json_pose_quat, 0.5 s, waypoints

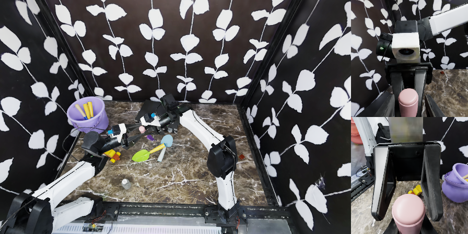R 284 95 273, -35 87 -33, 87 44 22, 22. L 272 99 305, 42 -90 13, -86 -44 -26, 42. Camera -124 -55 875, 64 0 -77, 2 -100 2
{"right": {"position": [0.284, 0.095, 0.273], "rotation": [0.437, -0.373, -0.726, -0.377], "gripper": 0.022}, "left": {"position": [0.272, 0.099, 0.305], "rotation": [0.316, 0.502, -0.425, 0.683], "gripper": 0.042}}

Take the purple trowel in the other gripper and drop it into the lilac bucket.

{"right": {"position": [0.284, 0.096, 0.273], "rotation": [0.436, -0.368, -0.729, -0.378], "gripper": 0.000}, "left": {"rotation": [0.319, 0.500, -0.427, 0.683], "gripper": 0.029}}
